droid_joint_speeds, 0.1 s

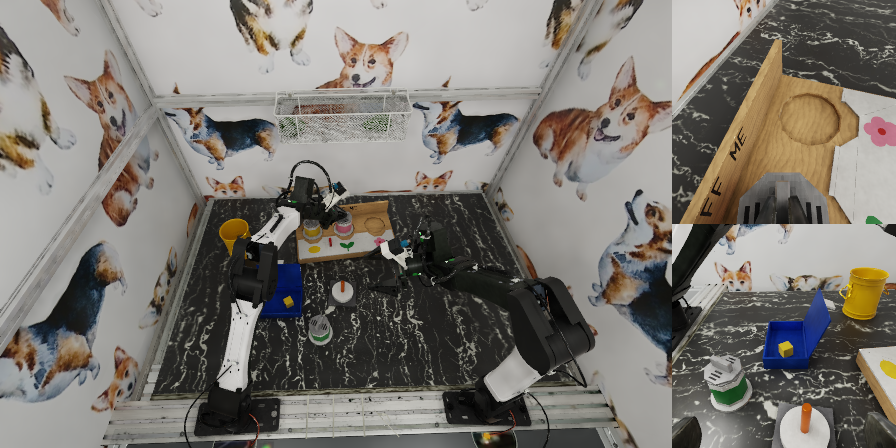R joints 22 94 51 8 -69 -34, 298 -36 173, -3 98 -21, 100 3 1, 90. L joints -18 140 120 -23 43 32, 562 24 111, 32 -79 -52, -93 -38 1, 8. Camera -119 58 878, 64 -1 -77, -3 -100 -1

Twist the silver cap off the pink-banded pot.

[0.00, 0.00, 0.00, 0.00, 0.00, 0.00, 0.00, 0.00, -0.02, 0.54, -0.61, 0.00, 0.02, 1.00]
